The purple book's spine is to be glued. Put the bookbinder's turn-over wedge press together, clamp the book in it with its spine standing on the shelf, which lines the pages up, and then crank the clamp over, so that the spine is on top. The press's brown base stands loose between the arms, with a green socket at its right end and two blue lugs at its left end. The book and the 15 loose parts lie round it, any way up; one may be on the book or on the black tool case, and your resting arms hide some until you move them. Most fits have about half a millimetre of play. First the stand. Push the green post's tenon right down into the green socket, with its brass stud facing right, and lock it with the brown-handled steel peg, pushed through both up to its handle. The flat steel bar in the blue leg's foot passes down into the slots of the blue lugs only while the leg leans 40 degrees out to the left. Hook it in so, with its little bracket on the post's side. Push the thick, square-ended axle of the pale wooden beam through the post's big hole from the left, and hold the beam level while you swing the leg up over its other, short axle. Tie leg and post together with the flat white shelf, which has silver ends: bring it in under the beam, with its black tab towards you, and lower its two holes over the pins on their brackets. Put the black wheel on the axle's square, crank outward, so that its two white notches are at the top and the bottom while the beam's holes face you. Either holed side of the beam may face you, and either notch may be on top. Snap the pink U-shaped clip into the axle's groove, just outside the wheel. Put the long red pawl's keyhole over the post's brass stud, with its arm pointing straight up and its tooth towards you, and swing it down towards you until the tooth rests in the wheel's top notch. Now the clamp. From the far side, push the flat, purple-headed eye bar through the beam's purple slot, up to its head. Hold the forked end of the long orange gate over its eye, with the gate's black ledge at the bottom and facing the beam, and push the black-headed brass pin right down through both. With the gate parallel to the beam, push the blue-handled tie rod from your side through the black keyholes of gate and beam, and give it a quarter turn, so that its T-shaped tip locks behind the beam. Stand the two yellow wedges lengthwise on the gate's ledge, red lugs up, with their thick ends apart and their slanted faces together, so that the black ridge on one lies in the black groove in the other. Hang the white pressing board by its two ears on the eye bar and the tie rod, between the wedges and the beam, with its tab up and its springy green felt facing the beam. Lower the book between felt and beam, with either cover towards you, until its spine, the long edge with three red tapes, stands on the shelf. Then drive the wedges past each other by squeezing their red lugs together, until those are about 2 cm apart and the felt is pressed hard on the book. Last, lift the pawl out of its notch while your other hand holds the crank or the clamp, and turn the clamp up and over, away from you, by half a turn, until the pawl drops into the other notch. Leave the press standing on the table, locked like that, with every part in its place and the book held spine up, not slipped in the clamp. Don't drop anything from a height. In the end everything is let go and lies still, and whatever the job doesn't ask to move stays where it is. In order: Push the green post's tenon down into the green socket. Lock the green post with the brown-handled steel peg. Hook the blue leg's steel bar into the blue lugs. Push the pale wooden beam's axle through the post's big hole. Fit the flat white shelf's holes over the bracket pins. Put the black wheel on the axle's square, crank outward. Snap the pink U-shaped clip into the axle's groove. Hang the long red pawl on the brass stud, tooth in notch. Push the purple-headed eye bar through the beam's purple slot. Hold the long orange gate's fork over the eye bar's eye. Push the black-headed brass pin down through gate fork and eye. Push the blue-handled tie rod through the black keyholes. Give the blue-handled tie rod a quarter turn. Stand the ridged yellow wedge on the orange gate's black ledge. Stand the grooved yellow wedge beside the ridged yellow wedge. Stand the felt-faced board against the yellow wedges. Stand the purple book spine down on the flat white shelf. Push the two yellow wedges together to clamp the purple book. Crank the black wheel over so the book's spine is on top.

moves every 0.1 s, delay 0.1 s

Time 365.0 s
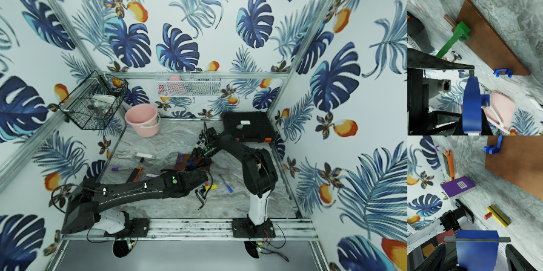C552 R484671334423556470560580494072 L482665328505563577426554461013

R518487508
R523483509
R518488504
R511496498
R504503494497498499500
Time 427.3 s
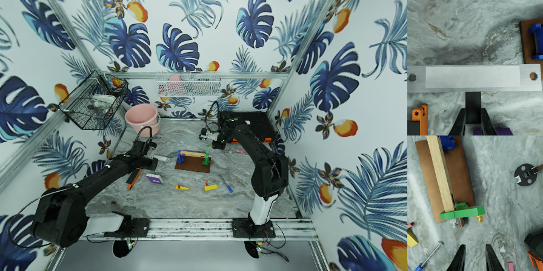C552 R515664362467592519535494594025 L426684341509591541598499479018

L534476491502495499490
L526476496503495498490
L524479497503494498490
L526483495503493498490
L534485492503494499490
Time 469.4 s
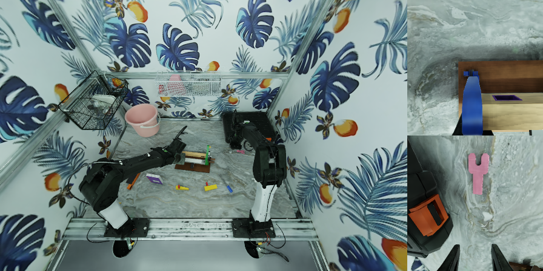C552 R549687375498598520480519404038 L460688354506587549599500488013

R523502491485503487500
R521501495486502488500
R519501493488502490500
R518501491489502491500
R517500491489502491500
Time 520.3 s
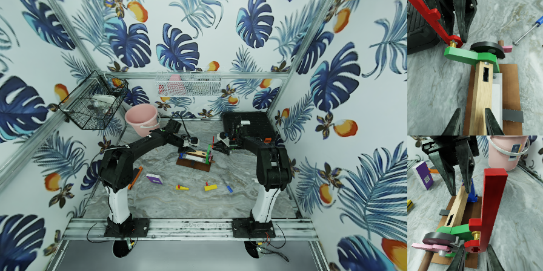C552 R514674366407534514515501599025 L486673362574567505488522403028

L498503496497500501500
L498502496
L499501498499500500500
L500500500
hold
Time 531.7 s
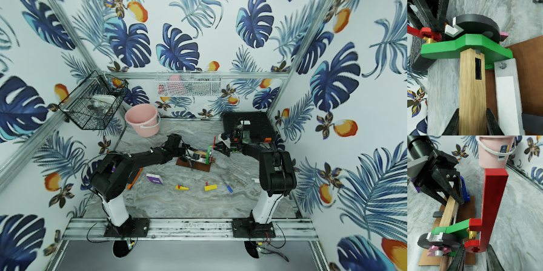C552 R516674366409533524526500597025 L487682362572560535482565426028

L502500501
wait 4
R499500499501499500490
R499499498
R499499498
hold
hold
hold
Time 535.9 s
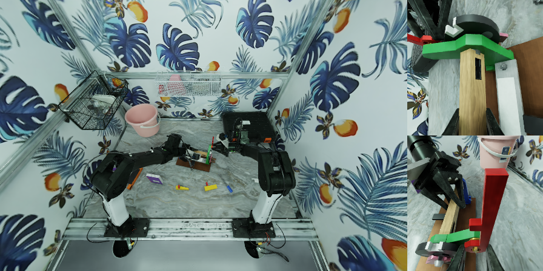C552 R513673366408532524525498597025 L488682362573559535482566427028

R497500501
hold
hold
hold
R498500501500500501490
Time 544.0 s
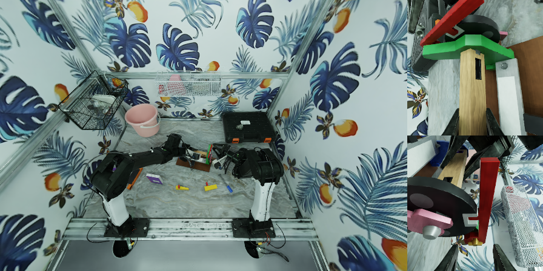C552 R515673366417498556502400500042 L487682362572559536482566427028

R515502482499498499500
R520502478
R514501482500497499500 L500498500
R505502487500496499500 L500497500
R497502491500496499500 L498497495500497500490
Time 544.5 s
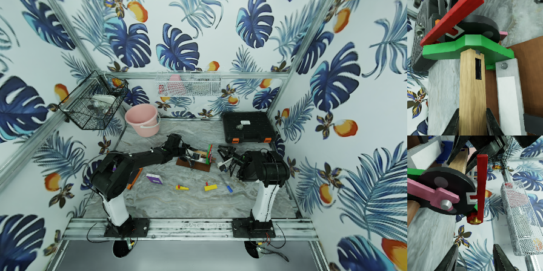C552 R522673363418499557502400501042 L487682362572559536482566427028

R496503491500496499500 L497497491500495500490
R496503492 L494497488500492500490
R497504493 L493498487499491500490
R497504494 L493498485499491500490
R498503496 L493498484499491500490
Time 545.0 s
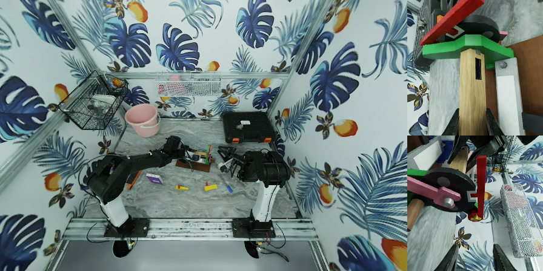C552 R522673361416499555502400501042 L485682360569559542488567426028

R499502498 L493498483499491500490
L494498484498491500490
L496498487498493500490
L496498488499494500490
L496498488499494500490
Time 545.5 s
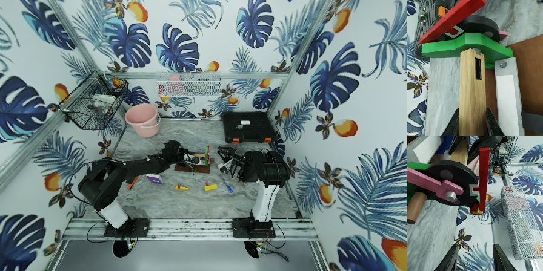C552 R521673361416499554501400500042 L483682356565559548495566425028

L495498487499494500490
L496500488499495500490
L497501490500496500490
L498501492
L499501493
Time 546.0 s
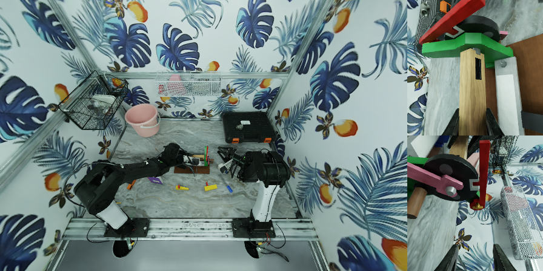C552 R521673361416499554501400500042 L482682354562559552499567426028

L499500493
L499500493
L499501493
L499501494
L500501495
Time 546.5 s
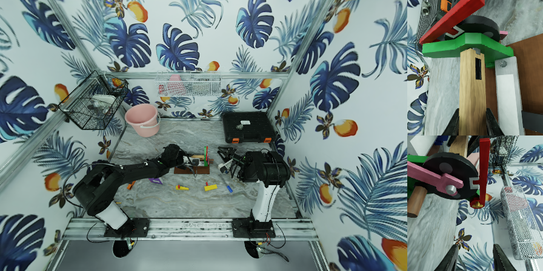C552 R521673361416499554501400500042 L482682353561559553500567426028

L501501496
L501500497
L501501498
L501500498
L501500498
L501500498
L501500498
hold
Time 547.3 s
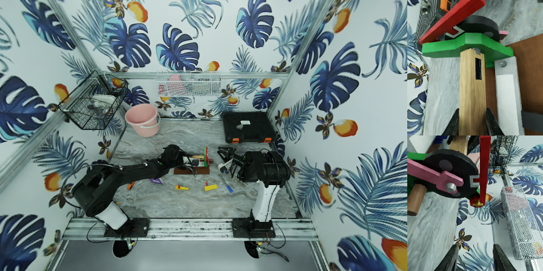C552 R521673360416499554501400501042 L481682352561559553501566425028

hold
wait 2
L501500499499501500514
L501500499499501500510
L501501500500501500507
L497503505
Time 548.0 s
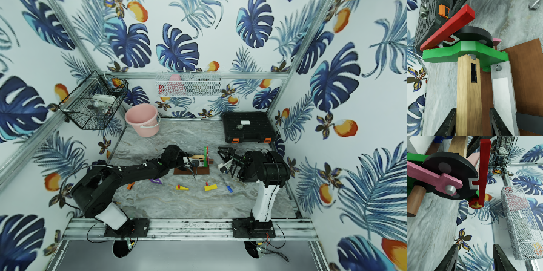C552 R521673360416499554501400501042 L483681350563559550498566425038

L495504507500497501500
L496504507500497501500
L497504506500497501500
L496503505500497501509
L495502504500497501509
L492499502500497501506
L490497501500497501500
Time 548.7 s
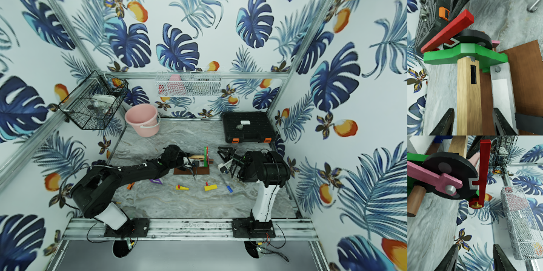C552 R521673360416499554501400501042 L483681350563559550498566425046

L486494498500496501500
L483490495501496501500
L478484488501497501500
L474480483
L481471475
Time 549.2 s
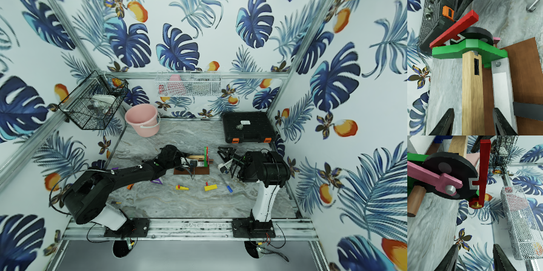C552 R521673360416499554501400501042 L478676348562558552500567426046

L491465469
L495467468496496502500
L495474470494494501500
L484486483490486500500
L475495493489480499500
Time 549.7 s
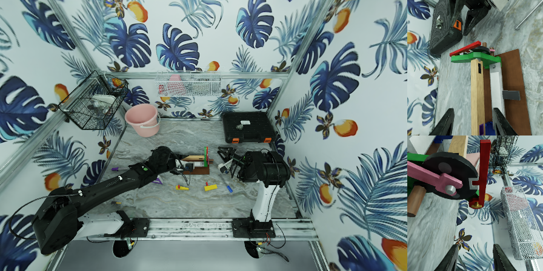C552 R521673360416499554501400501042 L476663337562558553502566425046

L469502499487475497500
L466505501487473496500
L464507501486473495500
L462511500486472495500
L460514500485472496500
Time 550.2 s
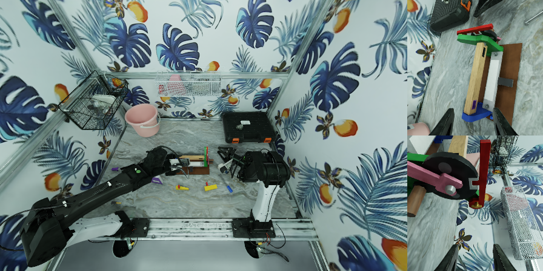C552 R521673360416499554501400501042 L466662337549563560527555421046

L460515499485472496500
L460514499486472496500
L460513499486471496500
L460513498487471495500
L460513498488471495500
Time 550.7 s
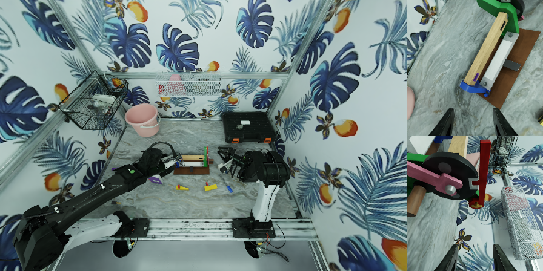C552 R521673360416499554501400501042 L454666337535571562554539425046

L460511498489471495500
L460512497489471495500
L460512497490471495500
L461512496491471495500
L461511496492470495500
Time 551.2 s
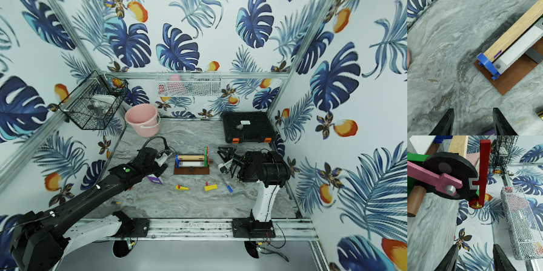C552 R521673360416499554501400501042 L442668337520576562578526443046

L461511495492470496500
L462511495492472496500
L465510495493474497500
L470508496495478498500
L478505496497484499500
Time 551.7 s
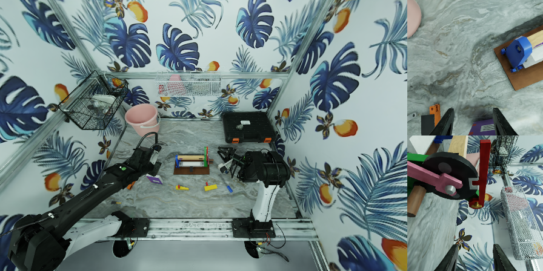C552 R521673360416499554501400501042 L431671337507580559593517467046

L481504497497486500500
L482504497497488500500
L482504498498488500500
L482503498498488500500
L483503498498488501500
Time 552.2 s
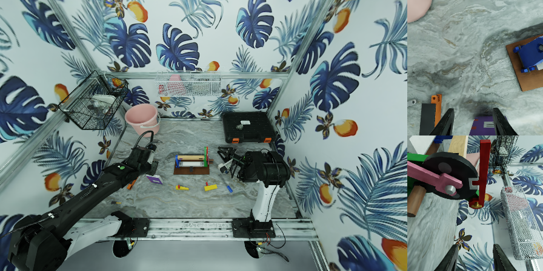C552 R521673360416499554501400501042 L427672336502582558597513478046

L482503498497488501500
L484503498498490501500
L487502499499493502500
L491501499499495502500
L492501499499496503500
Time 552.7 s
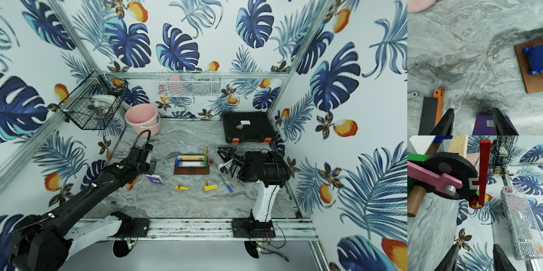C552 R521673360416499554501400501042 L424673336499583556598511485046

L492501499499496503500
L492500499499496503500
L494500500500497502500
L496499501
L498498501
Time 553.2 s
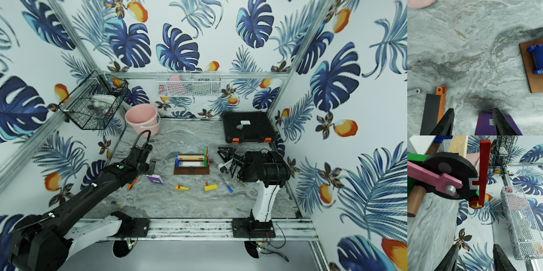C552 R521673360416499554501400501042 L422673335496583556598513488046

hold
hold
hold
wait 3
L491501501499492498500
L481504500497484497500
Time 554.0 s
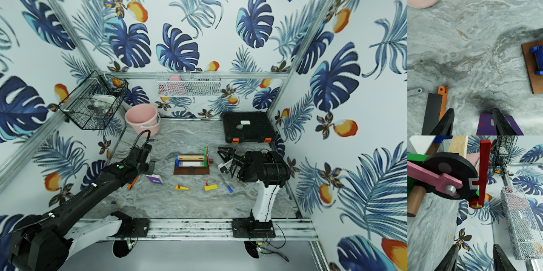C552 R521673360416499554501400501042 L422673336495583556599513489046

L473506500497478496500
L470508498496476496500
L469509497497475496500
L469508497497474496500
L469508497498473496500
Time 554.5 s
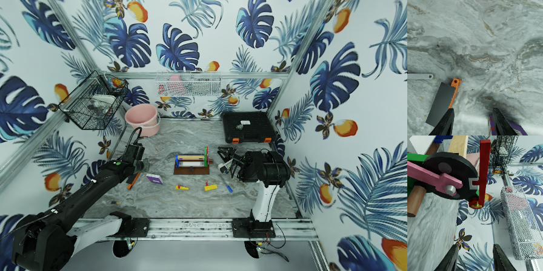C552 R521673360416499554501400501042 L410675336483585549598508519046

L470507497498473496500
L469508497498473496500
L469508497498473497500
L469508496498473497500
L470508496498473497500
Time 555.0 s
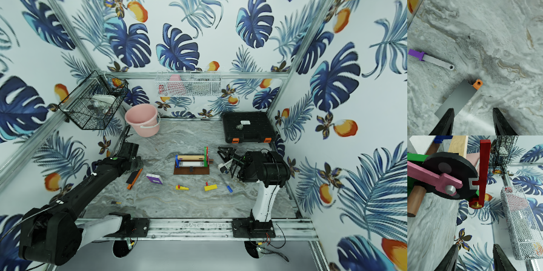C552 R521673360416499554501400501042 L398677336472587540586504551046

L469508496499473498500
L469508495499473498500
L469509494499473499500
L468508495499473499500
L469508495499473500500
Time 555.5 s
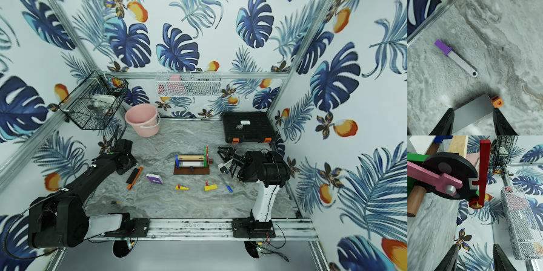C552 R521673360416499554501400501042 L386680336463588528563502578046

L468508494500473500500
L469509493500473501500
L468509492500473501500
L472508493499475502500
L474507493499477502500
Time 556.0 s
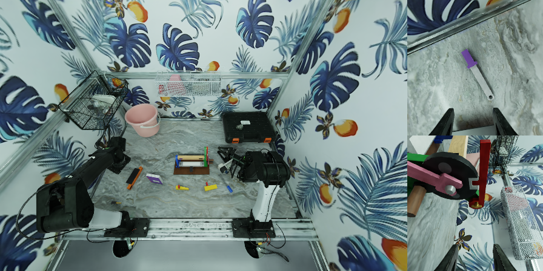C552 R521673360416499554501400501042 L374682336456588516533500594046

L480506493499481502500
L482506492498484501500
L484506491498486501500
L485506492497486501500
L485507491497486501500
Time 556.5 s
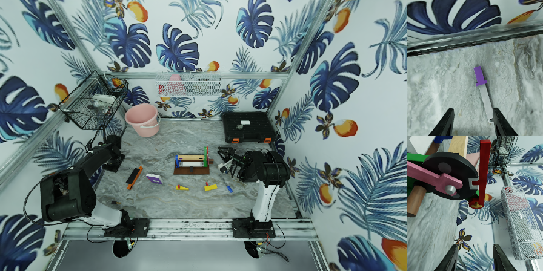C552 R521673360416499554501400501042 L367683336452588508512497599046

L485507491497487501500
L485507490497486501500
L485507491497486501500
L486508495496488501496
L487509497496490501500
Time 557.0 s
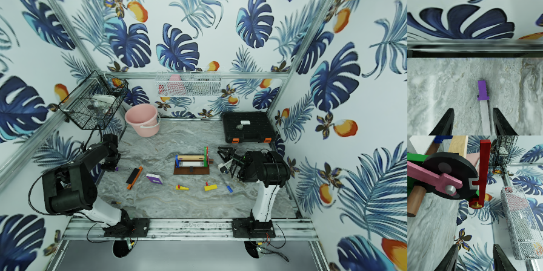C552 R521673360416499554501400501042 L361684337451587502496495600045

L491509499496493501491
L494509500496496500493
L496508499496498500500
L496508499495499500493
L497508499495499500493
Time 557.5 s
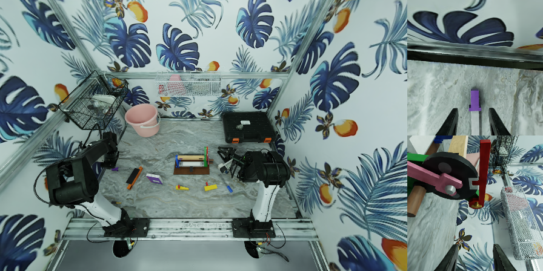C552 R521673360416499554501400501042 L358686340451587500490495599034

L497508500495499500500
L497508499495499500500
L498507496495500500500
L499506493495500500500
L500506492495500500500
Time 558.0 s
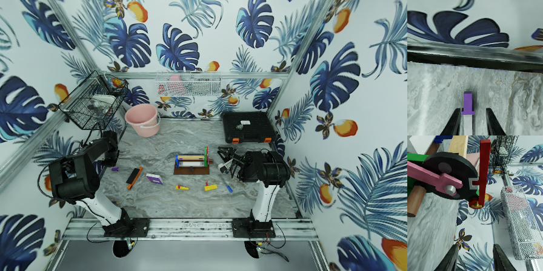C552 R521673360416499554501400501042 L357687343451587500490495599030

L500506492495500500500
L501506492495500500500
L501506492495500500500
L500505492496500500500
L500504493497500500500
L501503495
L501503495
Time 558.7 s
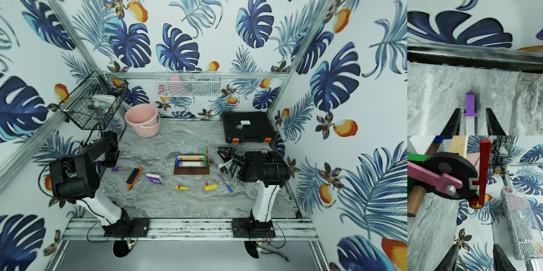C552 R521673360416499554501400501042 L356688342451587498489497599030

L501503496
L501503496
L501502498
hold
hold
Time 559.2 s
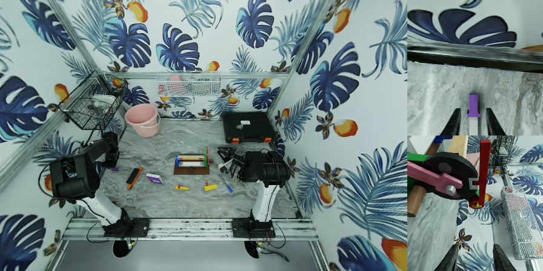C552 R521673360416499554501400501042 L357688341451587496489498599030

hold
L499504500
L499508500
L497516500
L496520502
L495520503
L496513505
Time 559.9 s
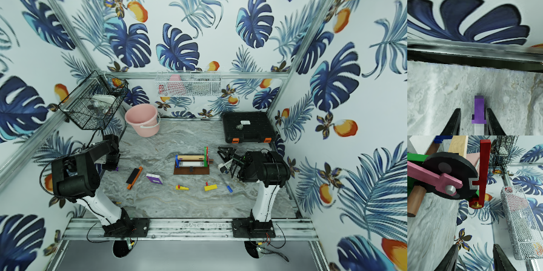C552 R521673360416499554501400501042 L356694338452587493489501599030

L496510507
L496508507
L496510506
L497508504
L497508505
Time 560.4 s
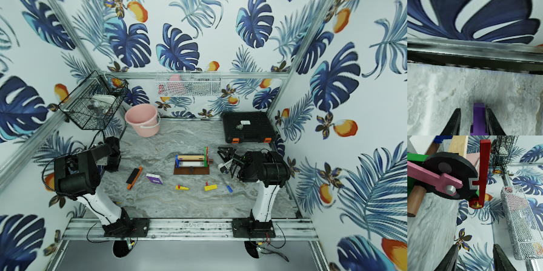C552 R521673360416499554501400501042 L355698339451587494489500599030

L497508504
L497508504
L498507503
L499504504
L499502504
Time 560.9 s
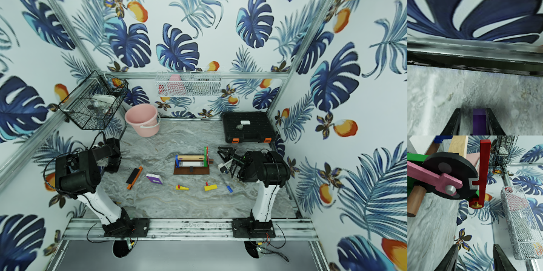C552 R521673360416499554501400501042 L355700339451587495489500599030

L499502504
L499502504
L500502503
L500501502
hold
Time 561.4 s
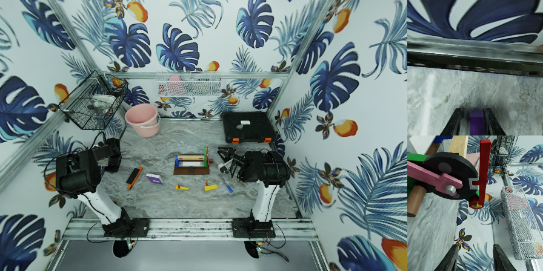C552 R521673360416499554501400501042 L354701340451587495489499599030

hold
L500500501500501500470
L501500501500501500470
L501500500500500500487
L501500500500500500486
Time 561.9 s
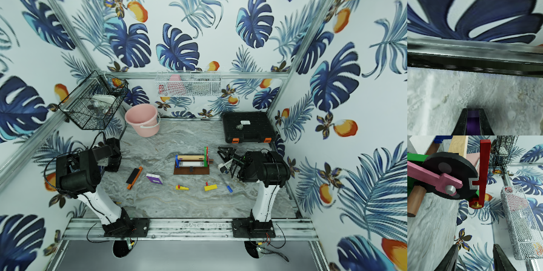C552 R521673360416499554501400501042 L354701340451587496490499599014

L501500500500500500486
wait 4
R494494494497500500500 L502496496
R488488489493499500500 L504492492
R483481483489499500500 L507483483
R483476480488499500500 L511473476
R485481481485500499500 L512465475
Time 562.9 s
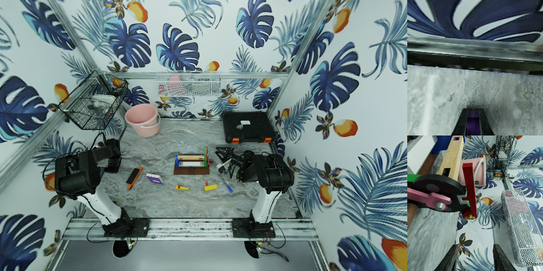C552 R516666356414501551501400505042 L356699336451587495490501599014

R486489482482501498500 L511461477
R487494482480501497500 L511464478
R487495481480501497500 L513468477
R489497483481501497500 L515466476
R490496486483502497500 L517462474
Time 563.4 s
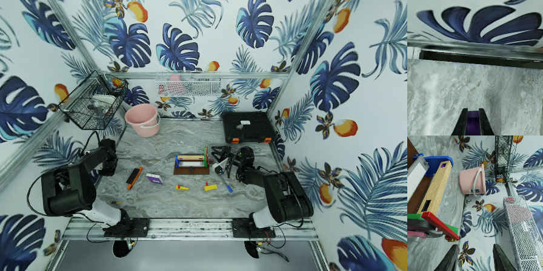C552 R509659349413511548499402521042 L359687328450587497490498599014

R492495489486502497500 L517462474
R492492490488502497500 L517462472
R492491490489501496500 L517461472
R491490489490501496500 L517459471
R494492491492501497500 L512465479
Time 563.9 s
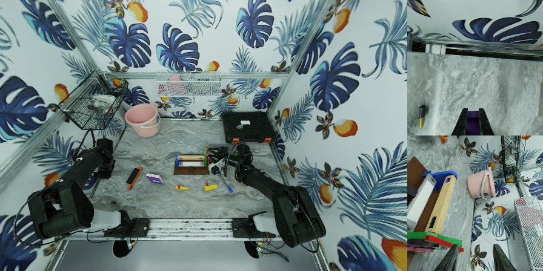C552 R505656345414521546495406534042 L366674318451587496491499600014

R493494488491501496500 L513462481501500501490
R490496486490500494500 L515461480501501501490
R488493485491500494500 L516459480
R484494480490500491500 L520458484501505501490
R481498475487500489500 L523461489500507501490
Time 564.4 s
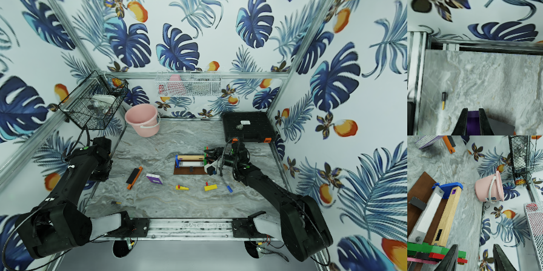C552 R499654340415532541488411543042 L371662313451587498494498600014

R477501470484499486500 L527470500500513500490
R476502468482500484500 L528477508500515500490
R487504477486502487500 L519483506501511501490
R492510479487505486500 L519488515501514500490
R494516480487507484500 L522491523501517500490
